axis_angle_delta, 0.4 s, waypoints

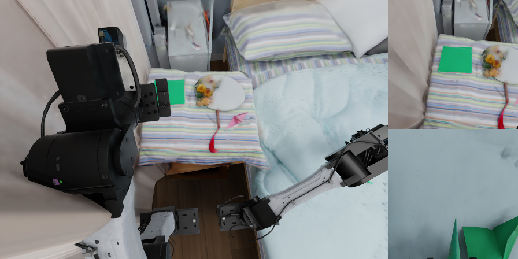R 161 -680 152, -22 -51 -83, -95 -7 30, 28. L 268 139 667, 76 0 -65, 0 -100 0, 95. Camera 28 37 1008, 38 -2 -92, -10 -100 -2

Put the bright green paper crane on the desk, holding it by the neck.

right position: -0.2 0.3 0.6; rotation: 0.93 0.38 0.02 0.6; gripper: 1.3
left position: 0.0 0.0 0.0; rotation: 0.00 0.18 0.98 0.1
